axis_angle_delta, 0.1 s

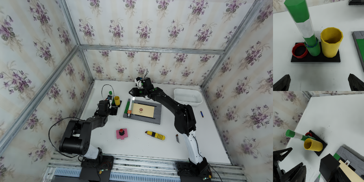R 468 125 168, 37 73 -58, 47 -68 -55, 44. L 384 293 84, 82 -3 -57, -10 -99 -9, 94. Camera -127 58 889, 65 4 -76, 7 -100 1

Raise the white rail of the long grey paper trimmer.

right position: -4.0 1.0 4.6; rotation: -0.13 -0.82 0.56 13.4; gripper: 4.4
left position: 0.0 0.0 0.0
